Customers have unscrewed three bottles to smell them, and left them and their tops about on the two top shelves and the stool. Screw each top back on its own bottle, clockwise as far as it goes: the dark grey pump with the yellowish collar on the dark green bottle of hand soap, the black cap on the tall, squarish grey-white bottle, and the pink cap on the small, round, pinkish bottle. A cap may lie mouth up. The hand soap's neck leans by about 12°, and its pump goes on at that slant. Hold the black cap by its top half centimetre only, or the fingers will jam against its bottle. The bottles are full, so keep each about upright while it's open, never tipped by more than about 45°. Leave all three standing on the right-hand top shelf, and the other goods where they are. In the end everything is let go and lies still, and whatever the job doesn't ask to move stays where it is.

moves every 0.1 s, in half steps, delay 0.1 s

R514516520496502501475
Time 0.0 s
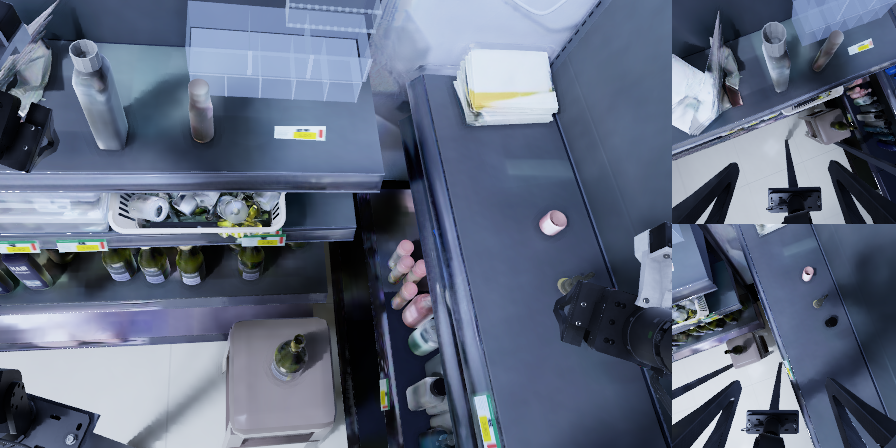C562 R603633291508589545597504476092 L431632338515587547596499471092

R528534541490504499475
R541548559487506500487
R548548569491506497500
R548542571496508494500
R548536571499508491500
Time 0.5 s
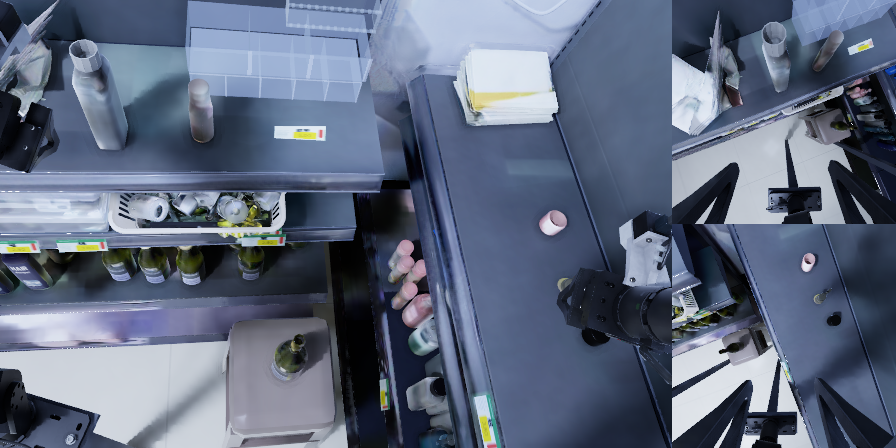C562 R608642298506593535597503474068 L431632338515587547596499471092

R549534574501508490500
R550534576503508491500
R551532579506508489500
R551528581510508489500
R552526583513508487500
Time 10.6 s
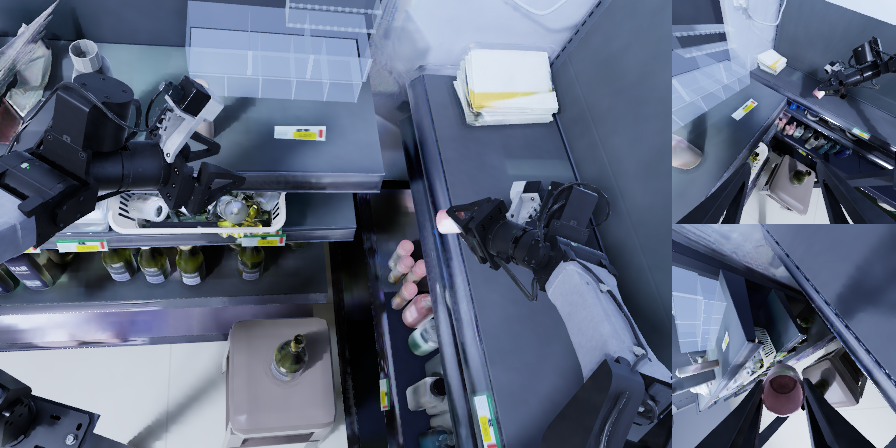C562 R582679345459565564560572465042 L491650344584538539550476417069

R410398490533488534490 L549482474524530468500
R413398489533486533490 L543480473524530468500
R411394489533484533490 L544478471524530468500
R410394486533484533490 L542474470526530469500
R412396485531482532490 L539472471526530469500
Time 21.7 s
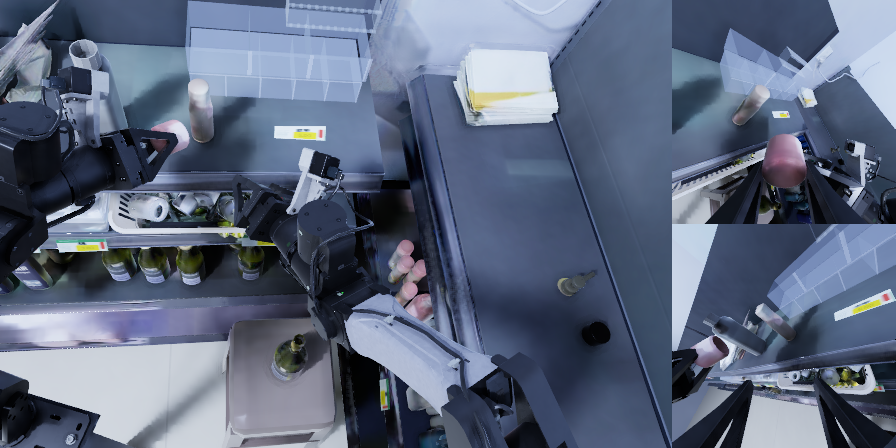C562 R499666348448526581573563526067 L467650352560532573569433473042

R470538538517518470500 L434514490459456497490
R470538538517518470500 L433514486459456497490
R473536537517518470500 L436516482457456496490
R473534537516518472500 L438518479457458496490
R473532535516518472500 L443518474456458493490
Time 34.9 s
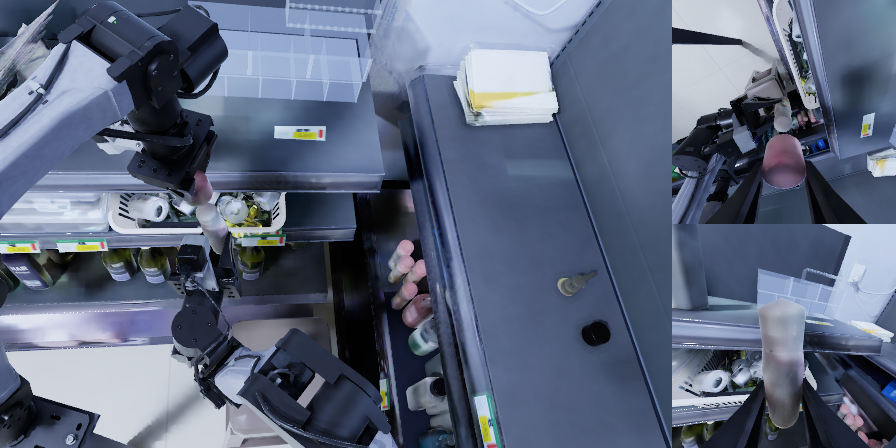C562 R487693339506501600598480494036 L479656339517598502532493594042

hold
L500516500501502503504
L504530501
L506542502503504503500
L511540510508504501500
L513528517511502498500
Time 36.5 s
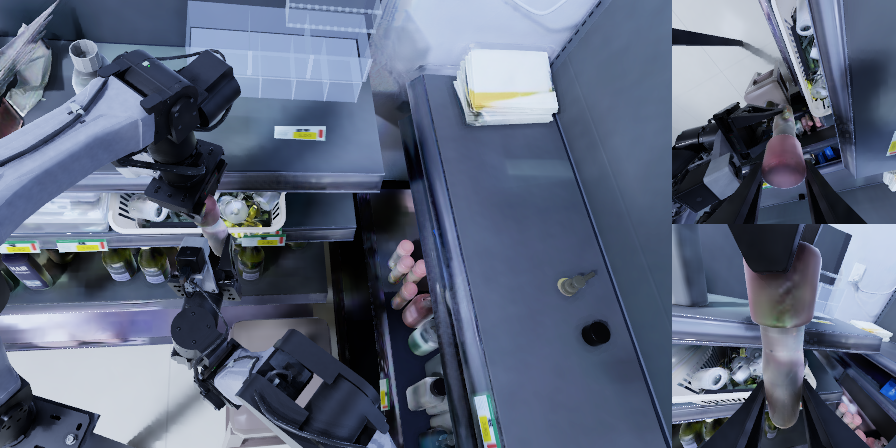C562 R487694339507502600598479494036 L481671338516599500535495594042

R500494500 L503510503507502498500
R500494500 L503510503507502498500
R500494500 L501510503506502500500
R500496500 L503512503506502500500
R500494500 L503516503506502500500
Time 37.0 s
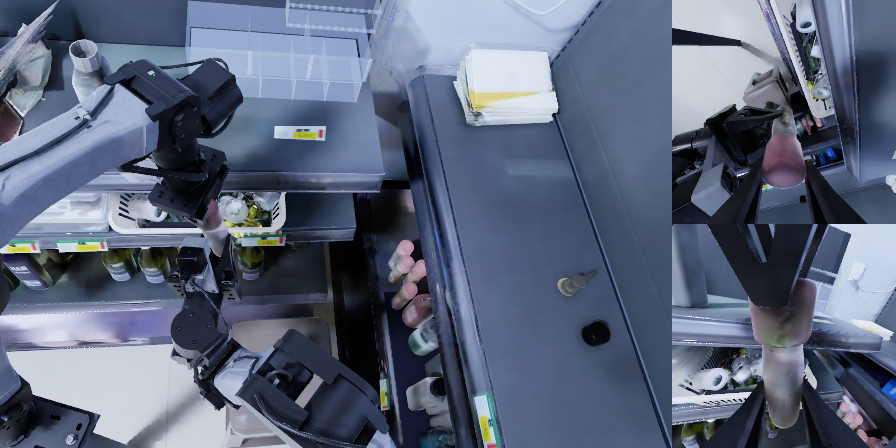C562 R487694338507502600598480494036 L482674338516599500535494593042

R498494499 L503516503506502500500
R497492501 L501514503
R496488501 L501510503
R496488501 L501510503
R496488501 L501510503
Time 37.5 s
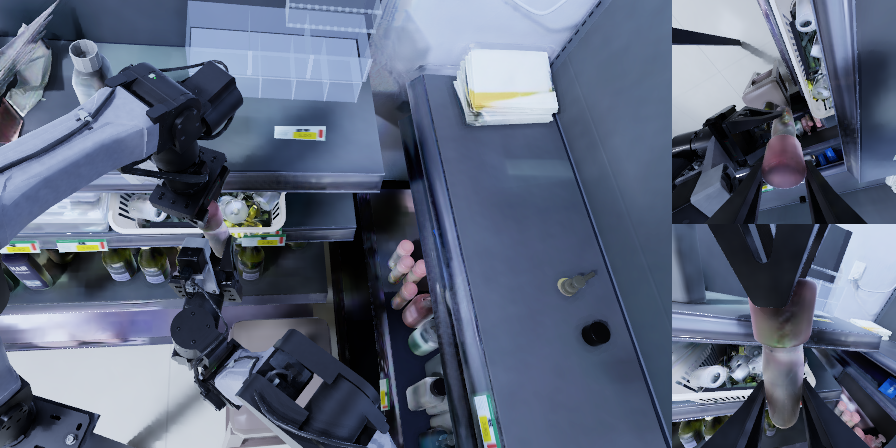C562 R488695338507503600598479494036 L482675338516599500535494593042

R496488501 L501508503
R496488501 L501508503
R496488501 L501508503
R496488501 L499508502
R497488501 L500508500
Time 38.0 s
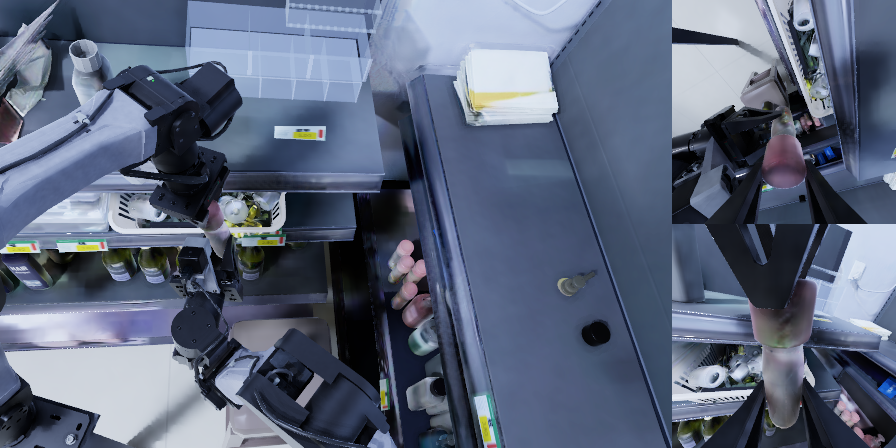C562 R488695339507503600597478493036 L482675339517598502535492593042

R497488501 L498508499
R497488501 L498508499
R496488501 L498508499
R496488501 L500508500
R497490501 L500508500508528503500
R497490501 L500508500511554504500
R497490501 L498508499518576504500
R496490501 L498508499520590505500
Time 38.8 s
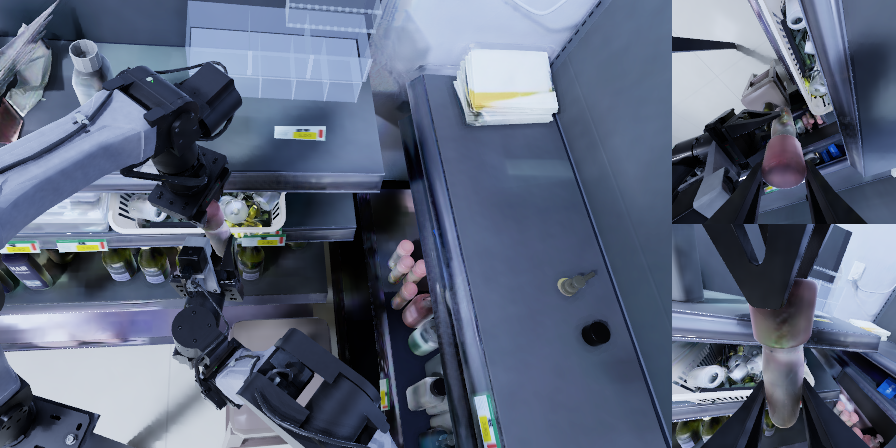C562 R488695339508503600597478493036 L482675339518598503545490589042

R496492501 L498508499520596505500
R497494501 L500506500520598505500
R500496500 L500506500520600503500
L500506500520600503500
L499506502516574503500
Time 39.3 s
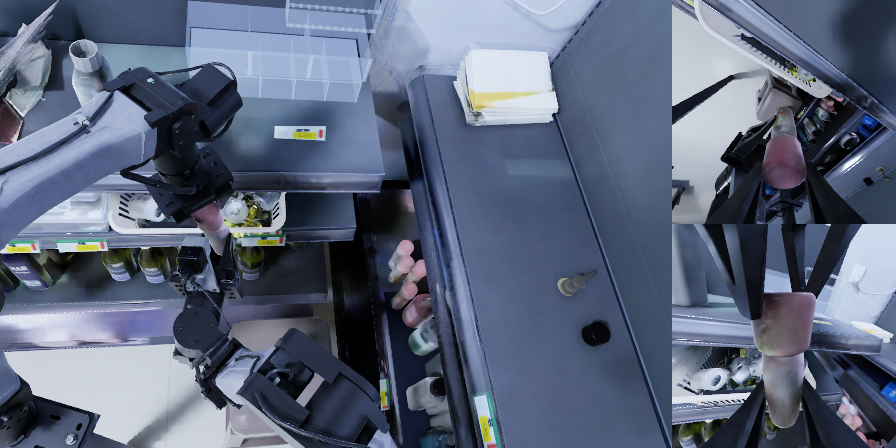C562 R487694339506501600598479494036 L482675338518598504584482552042

L500504500509550503500
L500506500506528502500
L500506500504518501500
L500504500502512501500
L500504500501510503500
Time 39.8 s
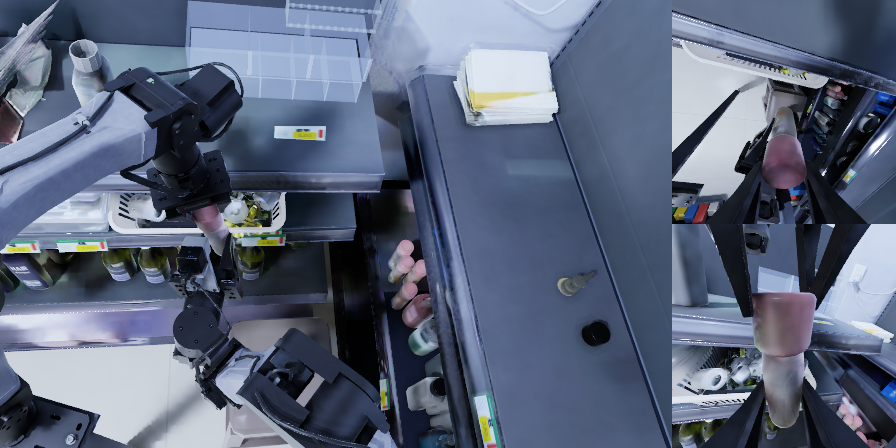C562 R487694339506502600598479495036 L482675338519598504593481530042

L500506500501508503500
L500504500
L498504499
L497504501
L497504501
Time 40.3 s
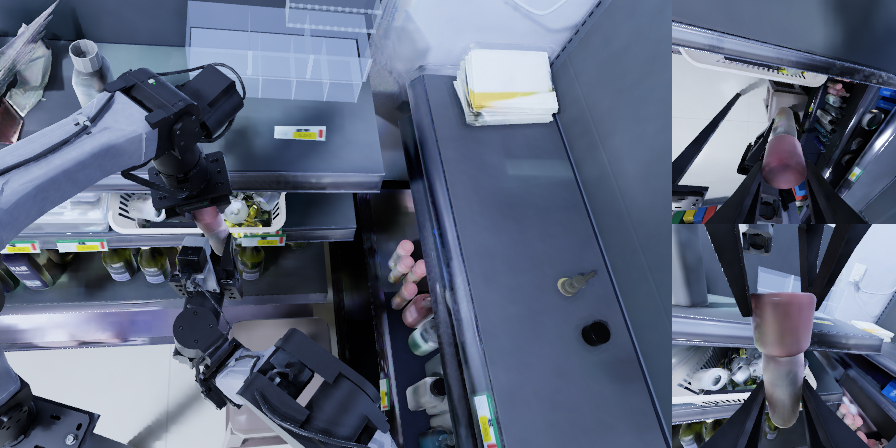C562 R487694339506502600598479495036 L482676338519598505595481526042

L498504499
L498504499
L498504499504526501500
L498504499510552501500
L498504499516588503500
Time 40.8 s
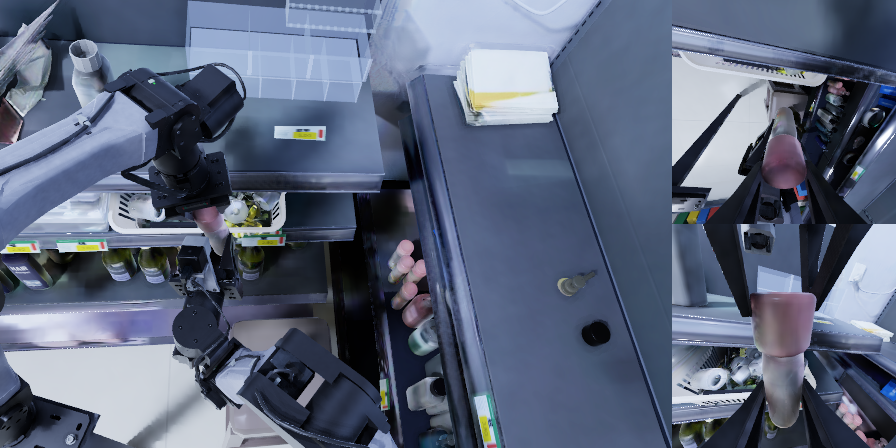C562 R487694339506502600598479494036 L482676339519598505596480520042

L498504499522612503500
L498504499524630504500
L498504499526638505500
L496502501528642505500
L496502501528644505500
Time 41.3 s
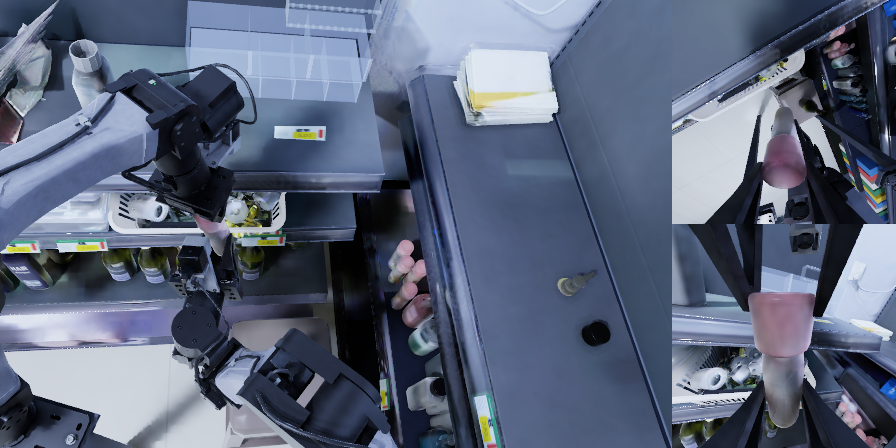C562 R488694339507502600598480494036 L482676339522597504587482454042

L493502502530648506500
R497498501 L491504501532650507500
R493498502 L489504502525618508500
R493500502 L490504503516578508500
R493500502 L490502505511550506500
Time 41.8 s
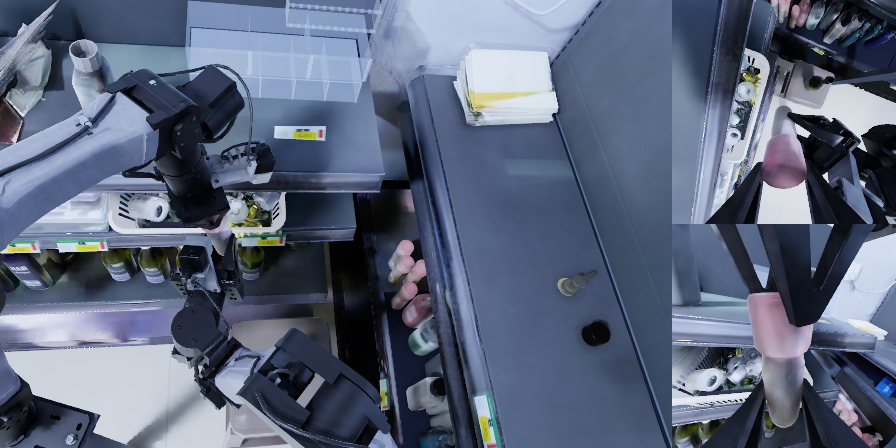C562 R488694339509502600597479491036 L483676338525597502536492407042

R493500502 L490502505508534507500
R493500502 L490502505506526506500
R493500502 L490502505504520506500
R494500500 L490502503504516506500
R494500500 L492502504504514506500
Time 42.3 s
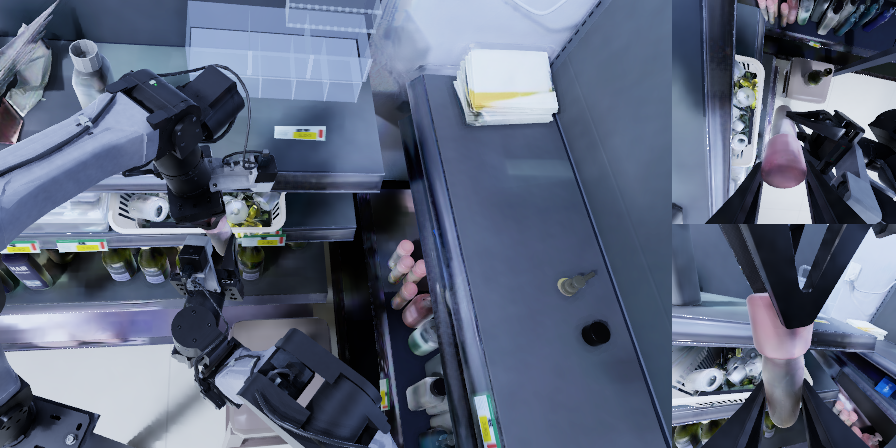C562 R489694339509502600597479491036 L483676339524597501523495403042

R494500500 L492502504502512505500
R494500500 L492502504502508505500
R494500500 L493502502503506503500
R494500498 L493502502
L495502502
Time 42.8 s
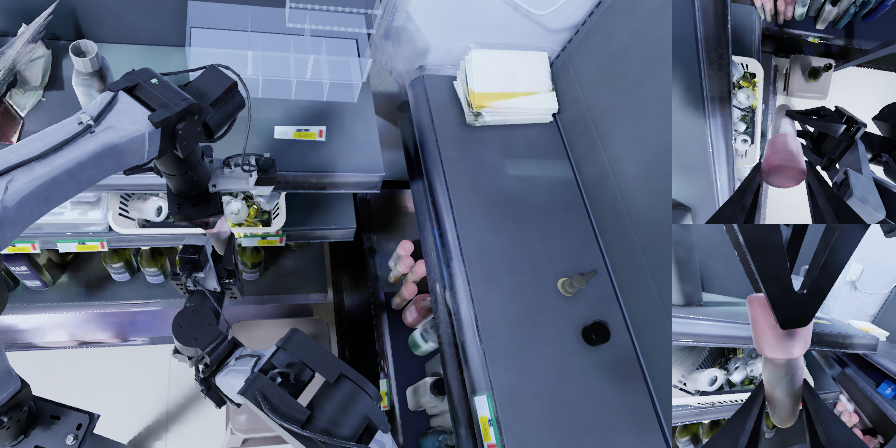C562 R488694339508502600597479493036 L482676339523597501518497402042

L497502503
L497500501
hold
hold
hold
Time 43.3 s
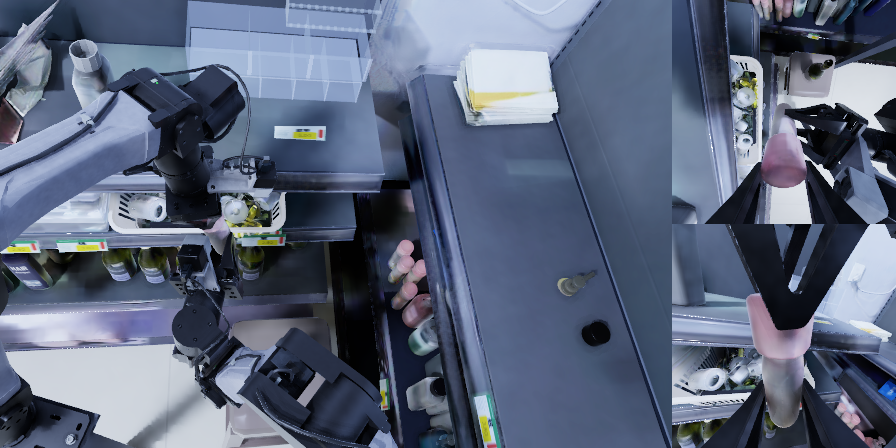C562 R488694339507502600597479494036 L482676339522598501515497401042

L501500503499494497500
L501500503499494497500
L501498503499492497490
L499494502499492497490
L499494502499492497514
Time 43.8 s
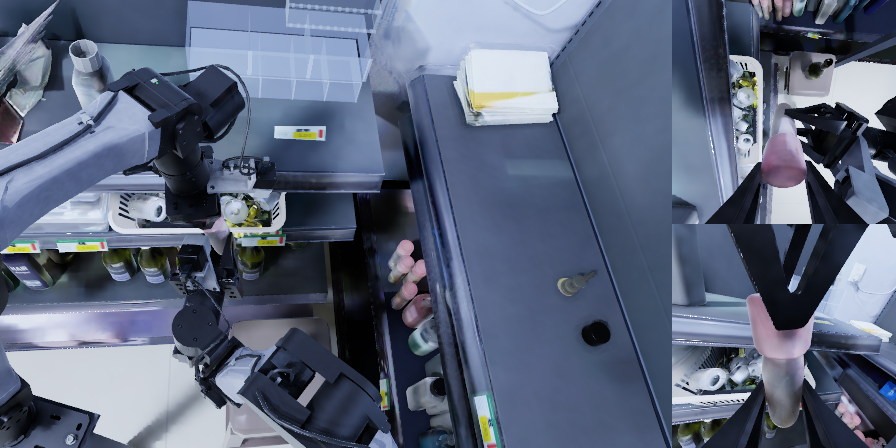C562 R488694339507502600597479494036 L481676339522598501515498401042

L499494502499492497509
R504502499 L504494501499488496505
R516524501491510490490 L511484499499482491500
R521536501488512485490 L514480503499480489500
R523538501488512485490 L514480503501480490500
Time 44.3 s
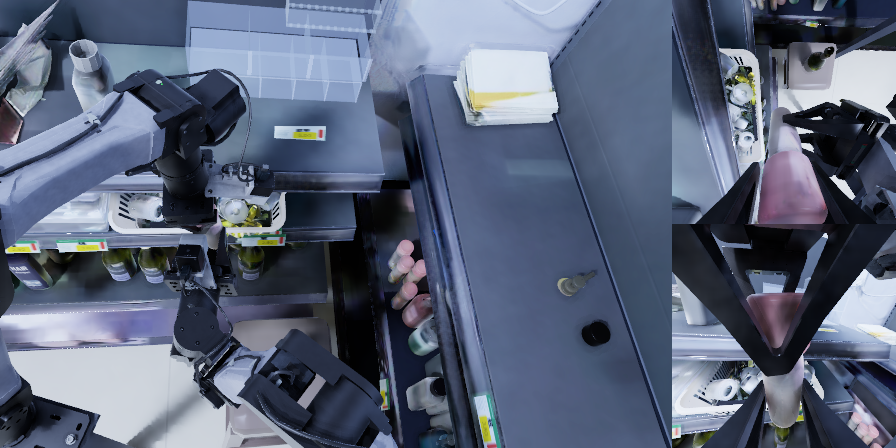C562 R485689339502497600599485498036 L480678339517599499509498400050

R521538501488512485490 L514480503501482490500
R518536502488510485490 L514482503501484490500
R515534501490508486490 L511482504501488490500
R508528501491504489490 L502454507506488487527
R506522502494502492490 L492426510509488486526
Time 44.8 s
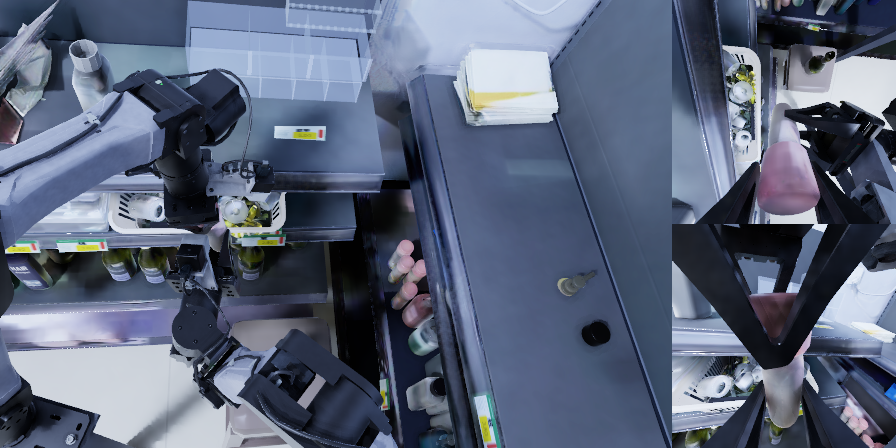C562 R487691339506500600598482494036 L480678338518598499516496401056

R504518501496500494490 L487418513511488487515
R532508507496504494490 L479438506509486486500
R559498512496510494490 L469468504508482488500
R585490516496514494490 L464488507508478488500
R571478516498512499490 L473504505505484491500
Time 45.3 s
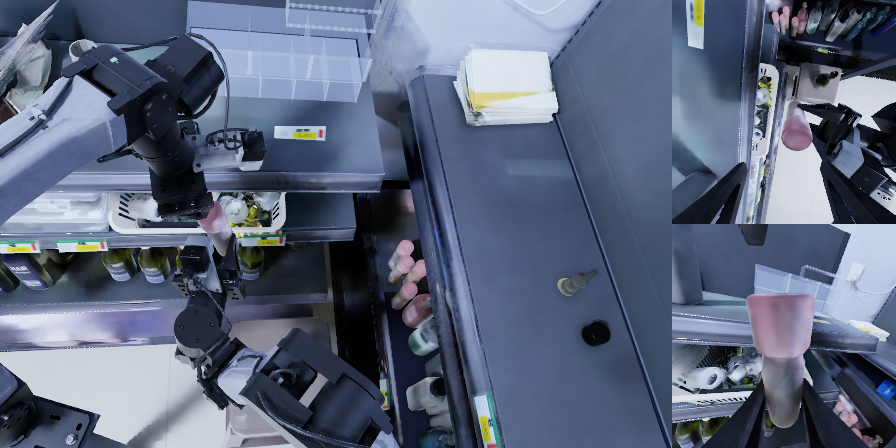C562 R491695339509504600597477492036 L478665341528595511525504403076

R569460513501514503490 L482504517510482489500
R571458509501514504490 L485502525514482484500
R587464506499516502490 L480502527519478481500
R570472507499514502490 L485498525516484484500
R576476507501516503490 L491496526518484485500
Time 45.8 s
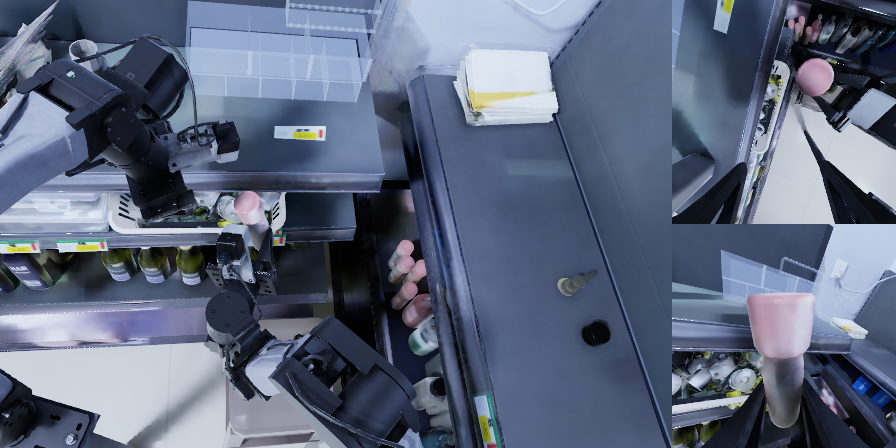C562 R505691342518506598595474484036 L472665342532593520537507408076

R577478503499516502490 L497498528516486484500
R589476499499516502490 L491504526516484484500
R571472501501514504490 L493502525513488487500
R575470502502516505490 L493500525515488486500
R578474501502516505490 L495498528518486485500
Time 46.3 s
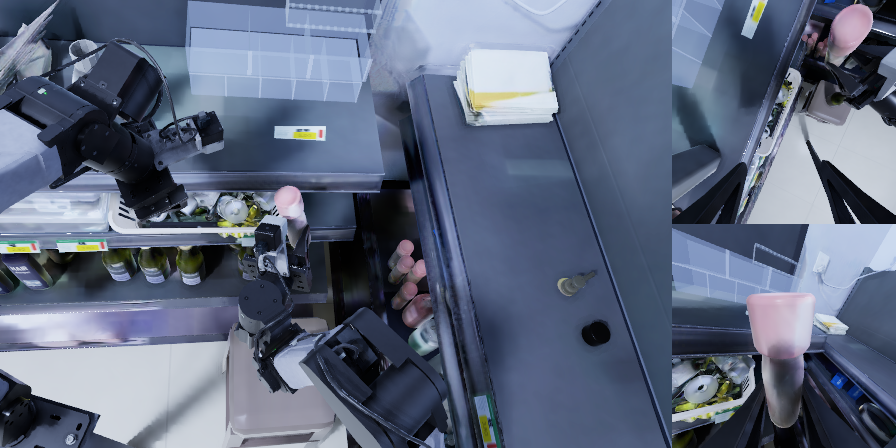C562 R519689343528508596593471476036 L470664345536588530546511412076

R591480499501520503490 L490502528518484483500
R574482500501516504490 L493498527517488487500
R574480500502518505490 L496496530518488485500
R577478499502518505490 L496496530520486486500
R589480499502520505490 L492498529520484484500
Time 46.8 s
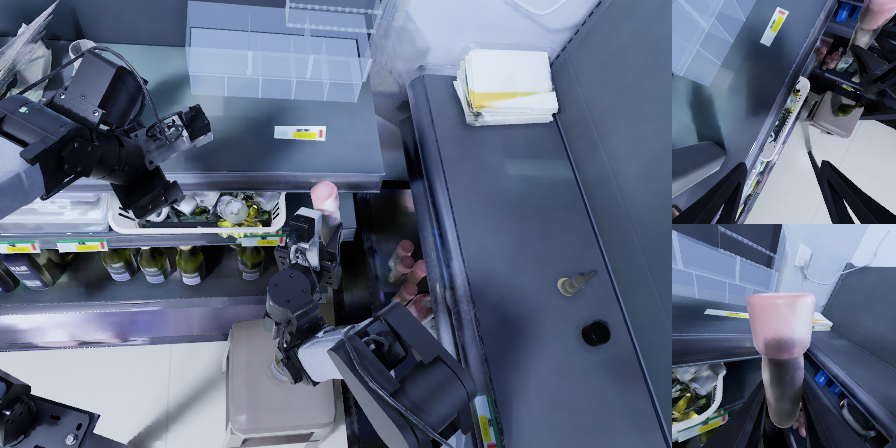C562 R533687344537509592589470467036 L468664347539583539554514417076

R574482500502518505490 L493496527517488487500
R575484502504518506490 L492494531520486486500
R574484506505518504490 L491494533522486484500
R588484509503522503490 L489498532523484482500
R572484506505518504490 L492494529519488487500
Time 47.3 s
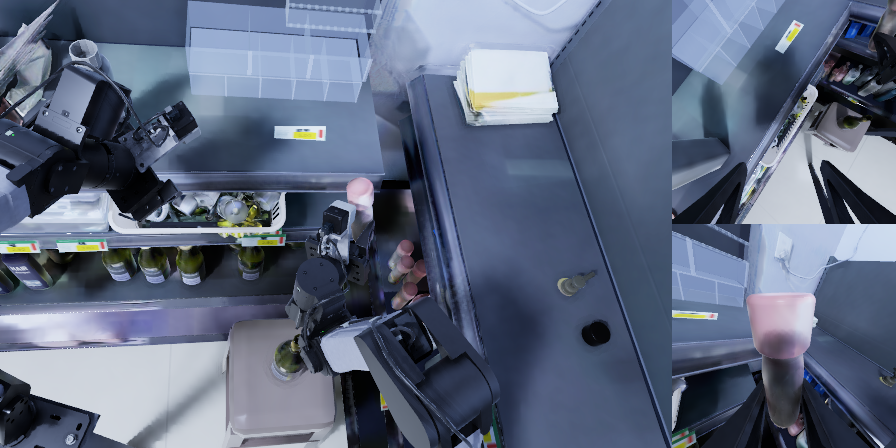C562 R547685346548509587585470457036 L466665348542577548562515423076

R571482514505518504490 L491490533522486486500
R569482521507518504490 L488488534524486485500
R578480531509520505490 L481492531525482483500
R560478529511516506490 L486490529522486486500
R561484531511516506490 L487486532524486487500
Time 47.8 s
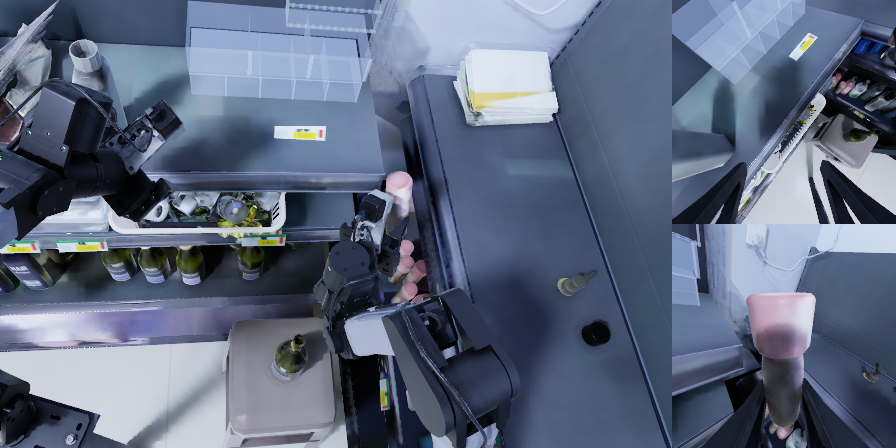C562 R563684349559508580578470445036 L463666350543570557569515430076

R560494533509514505490 L485486533525486488500
R571500539507516504490 L476488532526484486500
R559510533505512504490 L480486529523486489500
R561522531502508505490 L480482529525486488500
R560528533502504505490 L480482529528484486500
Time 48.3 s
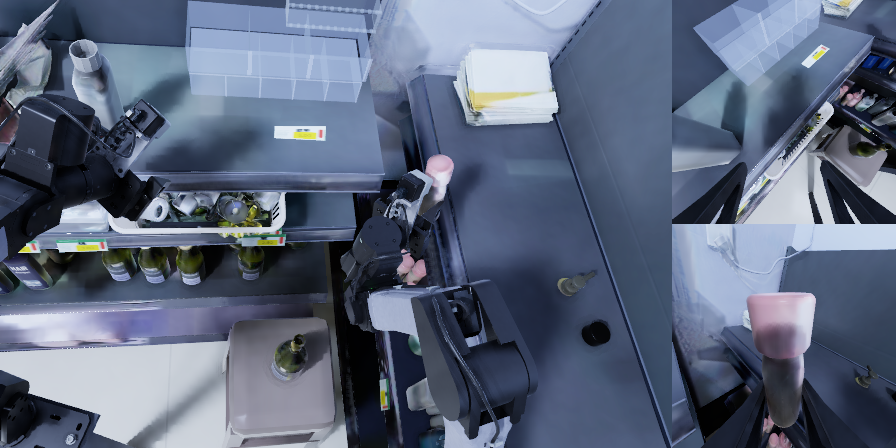C562 R576679355568505573572476434036 L460666352543562565575515436076

R569526540506504508490 L471486528529482484500
R553522535506502506490 L478484528525486489500
R553524537508496509490 L475478530527484488500
R551526543509488511490 L474474527529484489500
R560528552511484517490 L466480524530482487500
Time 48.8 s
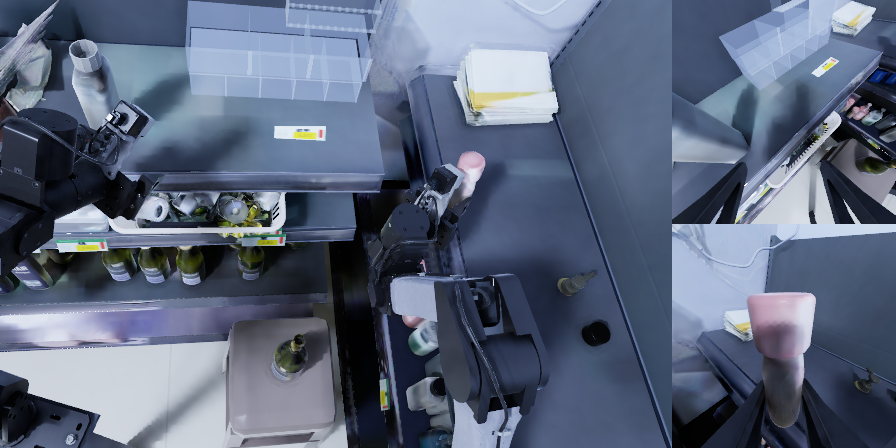C562 R589680359573505568568480429036 L457667353543553573581514443076

R549526542510486514490 L473478524527484490500
R549528548510482514490 L472476526527484488500
R544532555512478515490 L469474528528482486500
R551534568514474515490 L461476527529480484500
R537530553511478512490 L469476523525482489500
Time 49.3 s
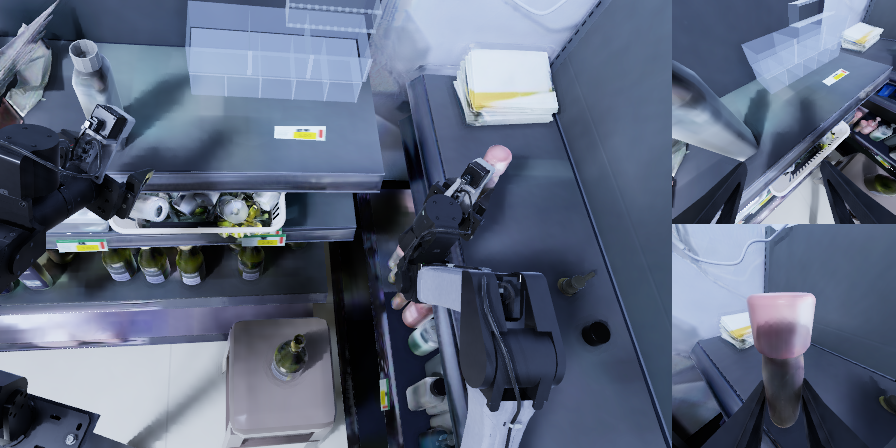C562 R602681366569506572572489432036 L452667355540544580586513450076

R539530553509478510490 L469472523527482488500
R536530561510474508490 L467468523530482487500
R539530571513472506490 L461472522529480484500
R532528555511476504490 L468472521525484488500
R522540539508480503490 L468468521527484488500
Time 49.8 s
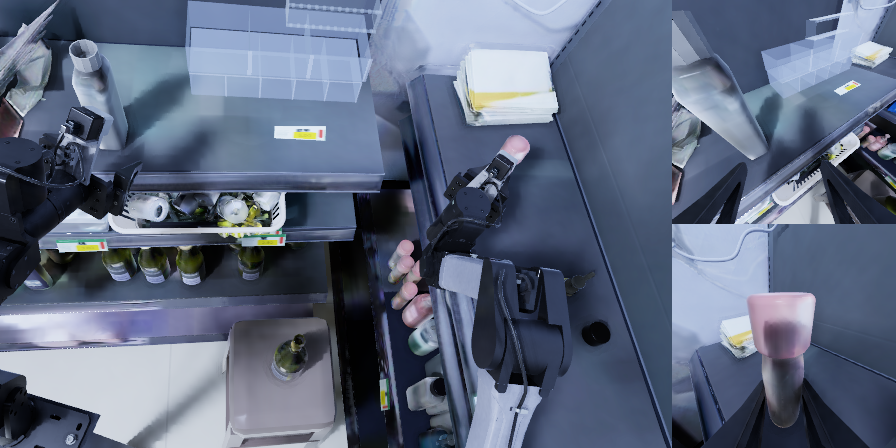C562 R613685376562505578578495438036 L448667357537535586590509458076

R509544530508482503490 L468470521528484486500
R500546530508484503490 L464476519525482488500
R500540525509486503490 L466478518521484488500
R502522518512490502490 L475480517518486491500
R504512514514492503490 L474488514516488491500
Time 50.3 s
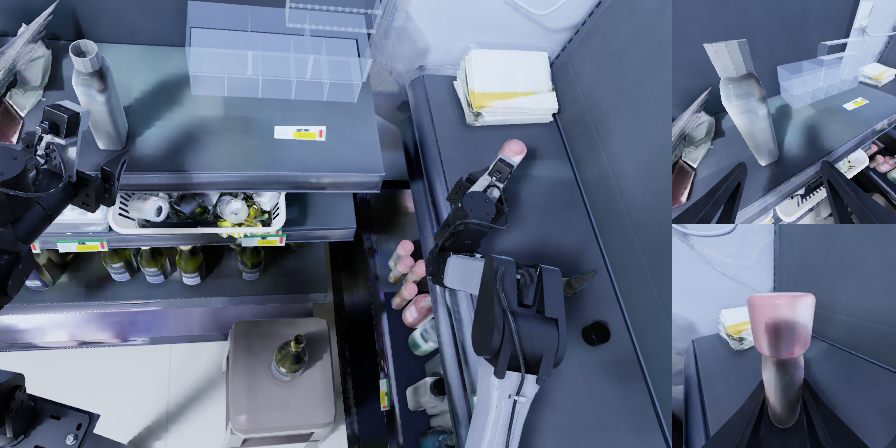C562 R616694380557508581582494443036 L444664358533523592594505465076

R503508510515494501490 L473494512515488493500
R499508508516494501490 L468498512515486493500
R499512508515494501490 L471494511516486491500
R500512506516494501490 L473490512516486491500
R500510506516494501490 L473488512516486491500
